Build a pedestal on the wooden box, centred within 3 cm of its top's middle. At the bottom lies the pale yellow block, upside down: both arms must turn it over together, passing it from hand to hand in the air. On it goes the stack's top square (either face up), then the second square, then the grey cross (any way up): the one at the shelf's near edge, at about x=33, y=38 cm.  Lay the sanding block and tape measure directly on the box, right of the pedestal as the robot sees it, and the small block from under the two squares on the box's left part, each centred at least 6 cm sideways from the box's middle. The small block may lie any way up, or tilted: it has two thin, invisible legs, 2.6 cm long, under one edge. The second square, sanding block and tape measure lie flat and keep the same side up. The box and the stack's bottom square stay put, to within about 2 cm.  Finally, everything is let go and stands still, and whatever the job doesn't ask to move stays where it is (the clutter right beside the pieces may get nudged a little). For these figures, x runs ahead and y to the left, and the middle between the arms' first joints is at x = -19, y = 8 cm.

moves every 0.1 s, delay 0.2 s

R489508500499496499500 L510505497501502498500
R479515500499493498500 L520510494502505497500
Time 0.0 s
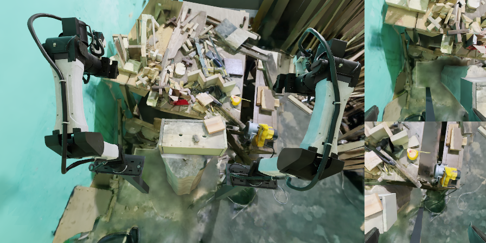C563 R600648358503589546599502489092 L429645374505587548599501488092

R473518499498486496500 L527511492505509494500
R475514496499483494500 L530508491507512491500
R478511497499479493500 L531506491508515488500
R480511497499477492500 L532506492509519487500
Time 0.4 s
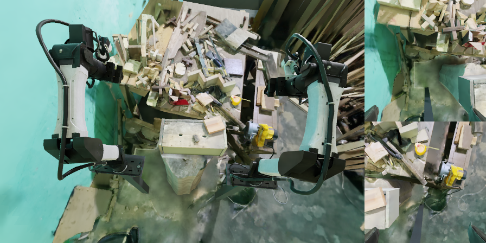C563 R592654358499590543600501501092 L433650373509587549599500483092

R480511498499475491500 L533506493509521486500
R480511498499475491500 L533505492509522486500
R480511498499474492500 L531504492509522486500
R481511499499474492500 L531504492510522486500
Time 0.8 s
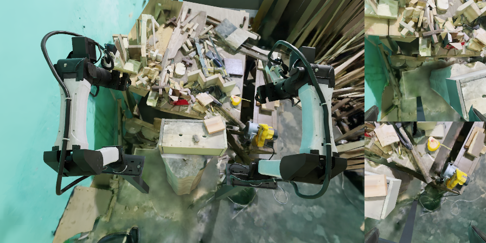C563 R585659357494592538597496525092 L441654370526581553594491468092

R481512499499474492500 L531503492510523485500
R480513500499474492500 L531502491510523485500
R480514500498474492500 L531501491511523485500
R480515500498474492500 L531501491512523485500
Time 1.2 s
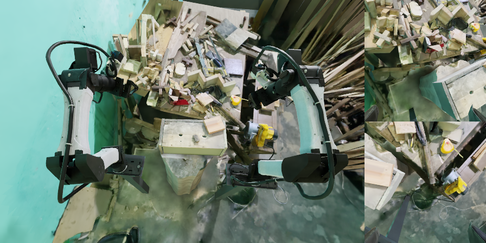C563 R578663356490593534586491550092 L449658368546572552585482450092

R481516500497474492500 L531500490512522485500
R481516500497474492500 L530500489511522485500
R481516501497474492500 L530500488511522485500
R481516501498474492500 L530500488511523485500
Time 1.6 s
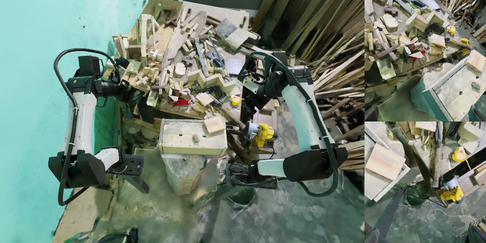C563 R571668355488595528569488572092 L457661367564561547571478433092

R481516501498474492500 L530500487511523484500
R481517500497474492500 L531499487511523484500
R481517500497474492500 L530500487510523484500
R481518500497474492500 L529501486509523484500
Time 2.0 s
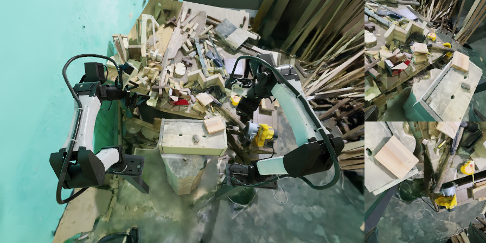C563 R563673355488597521546487588092 L464664365579548539554477419092

R482518500497474492500 L529501486509523484500
R482518500497474492500 L528500485509522484500
R483519500497474493500 L528499485509522484500
R484519500498473493500 L527499484508522484500
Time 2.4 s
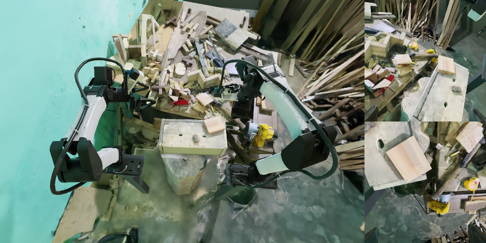C563 R557678355490599514519489597092 L472667363591534525533480408092

R484523500498473493500 L527500484507522484500
R483526500497473492500 L525500484507522484500
R487534499497479493500 L524499483505520486500
R492539500498485495500 L523499484503519487500
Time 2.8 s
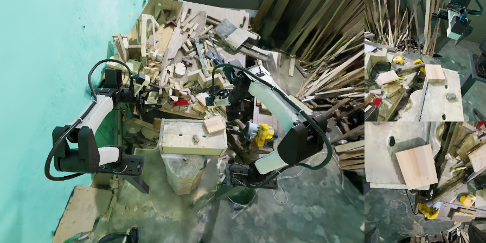C563 R550684354493599508492491599092 L481668362598520509512489401092

R497535498499491496500 L519498484499516489500
R499530497497494496500 L519501485495515491500
R500526498497497497500 L519502485492514493500
R500524499497498497500 L518504485488513496500
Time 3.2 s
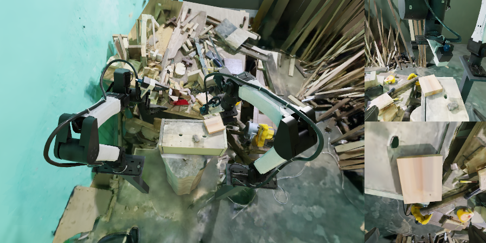C563 R547696354496600505476494597092 L488668360600508495494506400092

R501518498497499498500 L513507486483510499500
R501513499 L511507489483507501500
R500509499 L510506491484505502500
R500508499 L510505493488503503500
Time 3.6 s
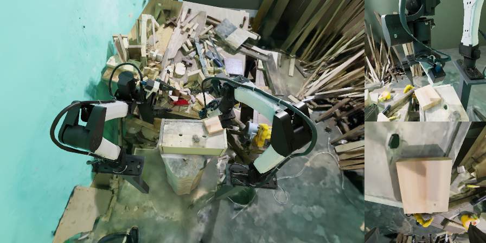C563 R547702354497600502475497597092 L494668358599501484484511402092

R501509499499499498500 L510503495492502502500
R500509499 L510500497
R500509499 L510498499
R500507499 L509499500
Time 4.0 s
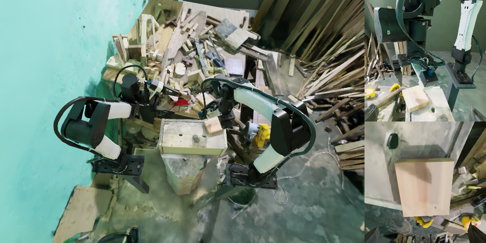C563 R547704354498600502475498597092 L497669356598501480480499402092

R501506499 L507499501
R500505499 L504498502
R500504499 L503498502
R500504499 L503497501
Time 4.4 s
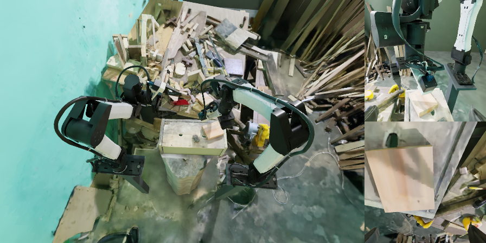C563 R547705354498600502475498597092 L499669355598501480480499402092

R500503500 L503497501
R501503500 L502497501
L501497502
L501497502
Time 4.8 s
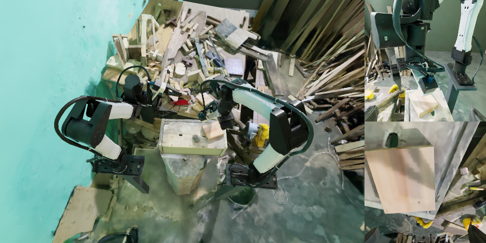C563 R547706354499600501474498597092 L499670355598501480480498402092

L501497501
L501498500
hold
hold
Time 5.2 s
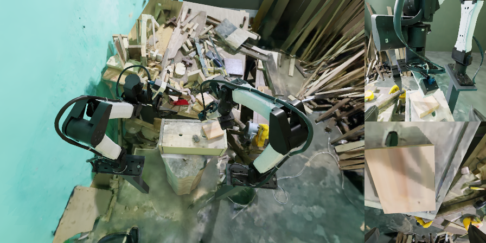C563 R547706354499600501474498597092 L499669355598500480480499402092

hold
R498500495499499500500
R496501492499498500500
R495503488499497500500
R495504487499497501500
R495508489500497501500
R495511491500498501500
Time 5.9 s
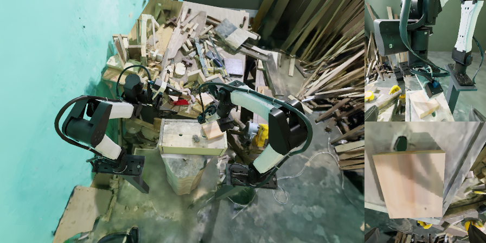C563 R546708351500600499471501596092 L500669355598500480480499402092

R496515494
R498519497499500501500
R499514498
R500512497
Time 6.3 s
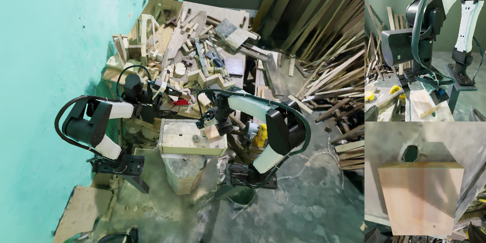C563 R545713349500600500468500595092 L500669355598500480480499402092

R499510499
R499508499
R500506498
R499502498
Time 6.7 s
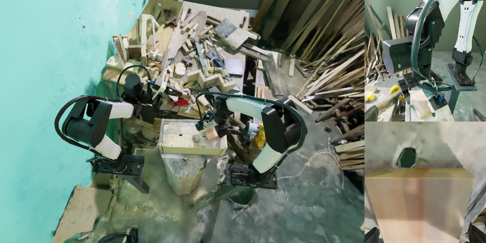C563 R545718348501600499468501595092 L500669355598500480480499402092

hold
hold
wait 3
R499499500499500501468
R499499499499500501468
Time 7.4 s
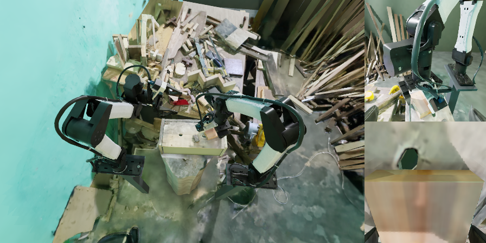C563 R546719348501600498468502595092 L500669355598500480480499402092

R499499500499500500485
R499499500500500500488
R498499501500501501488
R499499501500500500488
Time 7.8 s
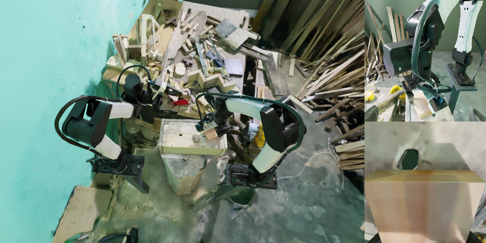C563 R545719348501600498468502595073 L500669355598500480480499402092

R499495501501500501490
R498491503503500502490
R497482504505500504490
R496474505508500505490
R497475505508500505490
R498482504506500503490
R500490501
R500492501
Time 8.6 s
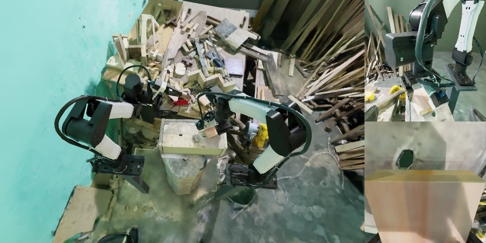C563 R544715349497600503468496595073 L500669355598500480480499402092

R500492501
R500492501
R500493501
R500494502
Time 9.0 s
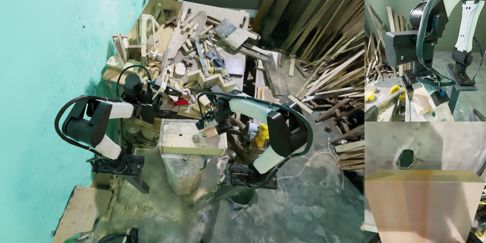C563 R544714349497600503468496595073 L500669355598500480480499402092

R500497501
hold
hold
hold
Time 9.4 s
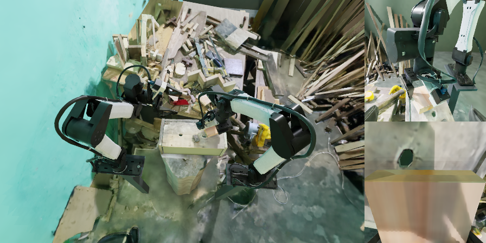C563 R544713349496600505468494595073 L500669355598500480480499402092

R499486501499501505490
R497473502499502509490
R490467505499503518490
R485469509500504524490
R483476506497504527490
R480479503496503528490
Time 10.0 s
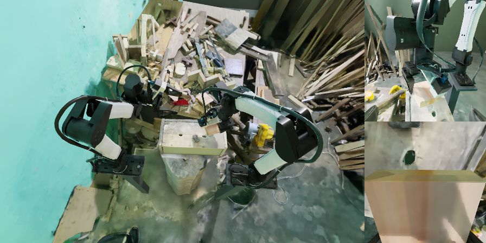C563 R544706349488599504472493596073 L500669355598500480480499402092

R477480503496503529490
R476479502496502530490
R475480503496502530490
R475482501496503530490
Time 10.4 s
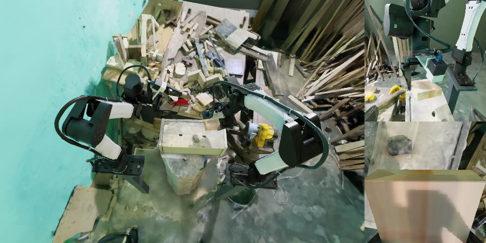C563 R541700350464593501480491598073 L500669355598500480480499402092

R475483499495503531490
R476485496493503530490
R477486495492504530490
R477485495491504530490
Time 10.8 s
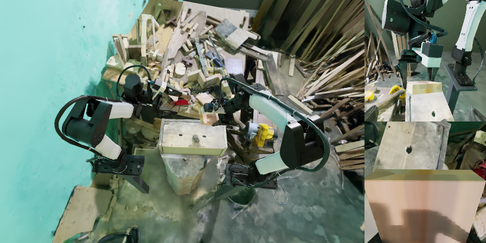C563 R534695352440580503486486598073 L500669355598500480480499402092

R478485494490504531490
R478484494489504531490
R480485492488503530490
R481485491486503530490
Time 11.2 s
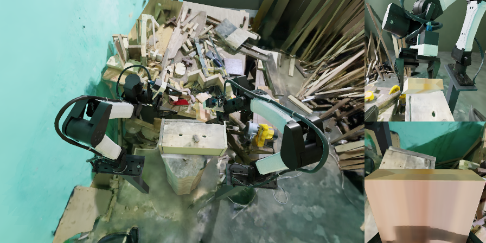C563 R527691354420560505494484599073 L500669355598500480480499402092

R482486491485503529490
R483488488482502528490
R484491486479501527490
R483497485475500525490
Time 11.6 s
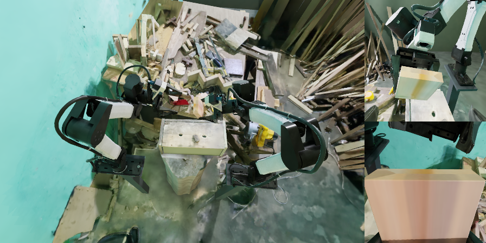C563 R520684357406531511504479598073 L500669355598500480480499402092

R481505487470499519490
R479508492468499514490
R486509497474500508490
R494512501480502503490
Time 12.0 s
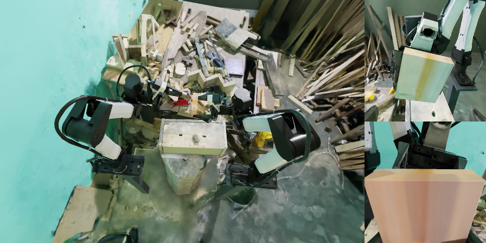C563 R513677355400503508508483598073 L500669355598500480480499402092

R501513504486503500490
R501511503491503499490
R501511502494503499490
R502511502495503499490
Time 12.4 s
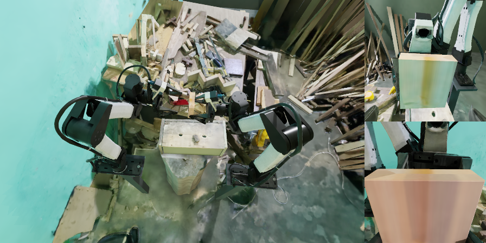C563 R510677354400499506506498600073 L500669355598500480480499402092

R501510502496502499490
R501506501
R501502501
hold
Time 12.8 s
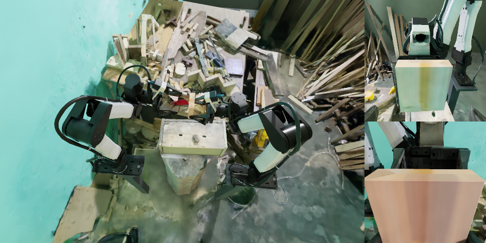C563 R510679354400501508508504600073 L500669355598500480480499402092

hold
hold
L508498498501499499500
L515496497503498498500
L513498498
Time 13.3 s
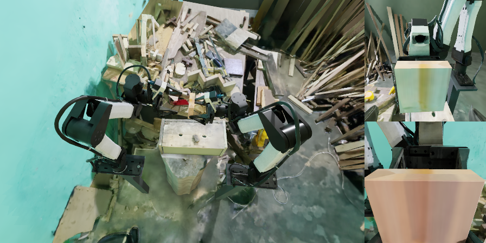C563 R511679354400501509509504600073 L500669355598500480480500402092

L512500501499496500500
L512500502499495500500
L513499501500496499500
L510500502500496500500
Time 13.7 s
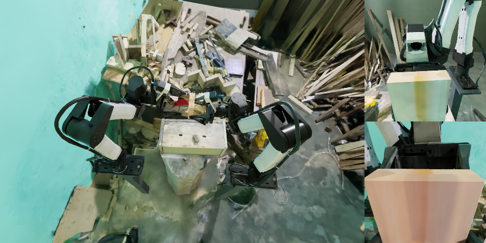C563 R511679354400501509509504600073 L504667353598499480480504402092

L508501503499496500500
L508501503498495500500
L509501503499495500500
L508501503499496500500
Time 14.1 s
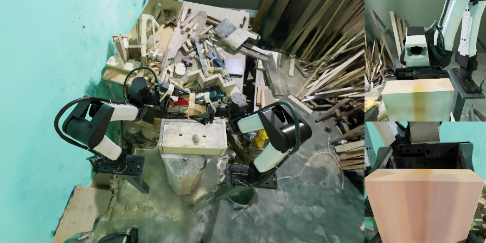C563 R511679354400501509509504600073 L508667353599499483483504402092

L506501503499496500500
L505501503499497500500
L503502502
L502502502
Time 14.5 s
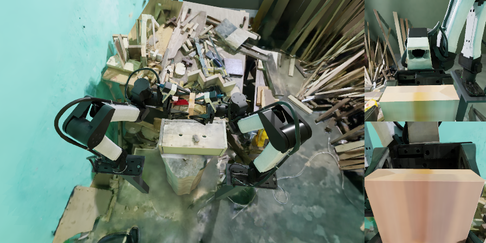C563 R511679354400501509509504600073 L510667353599498486486504401092

L501502502
L501502502
L501502501499499501465
L501502501499499501465
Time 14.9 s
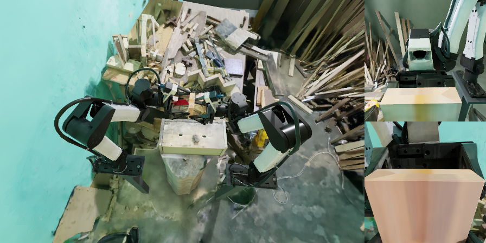C563 R511679354400501509509504600073 L511667353599498487487504401092

L500502500499500501484
L500502500499500501484
L500502500499500501484
L500502500
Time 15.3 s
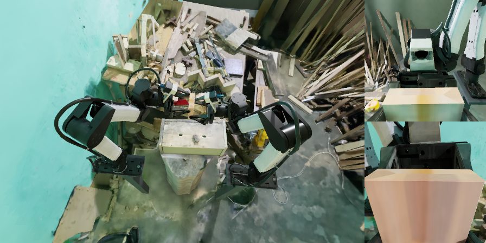C563 R511679354400501508508504600073 L511667354599498488488504401073

L500502500
hold
hold
hold
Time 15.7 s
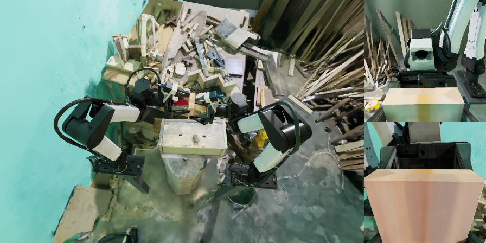C563 R511679354400501508508504600073 L511667354599499488488504401073

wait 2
R500499500500500500520
R500499500500500500520
R499499500500500500513
hold
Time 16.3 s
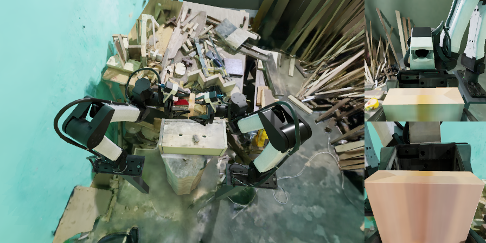C563 R511680354400501508508504600085 L511667354599499488488503401073

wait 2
R506499500500499500500
R512499499500497500500
R521500496500493500500 L491501501
R528500493500490500500 L483502502
R529502486498492497500 L476505502500500503490
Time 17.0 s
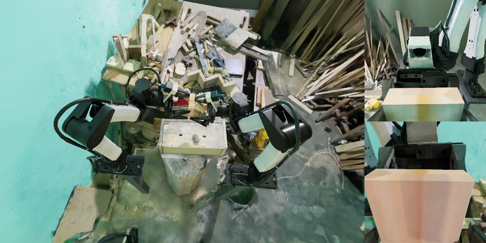C563 R513679355400501509509504600091 L511667354599499488488503401073

R527503479495495494500 L472508500499500507490
R516498477497500491500 L472507496503502510490
R507494481501504489500 L474503495509503510490
R501495487502507486500 L480495498518504508490
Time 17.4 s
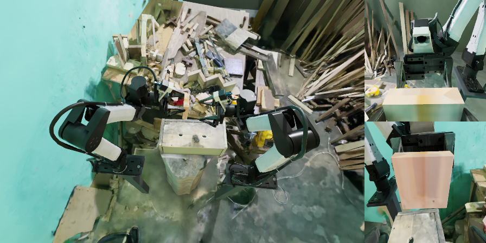C563 R522682353401508506508517598091 L504671355599506490491491401073

R498497495501510484500 L484489501523505507490
R496495501501512483500 L486491502524505508490
R496492506501513483500 L486494505524504508490
R496492506499514483500 L486497507522503509490
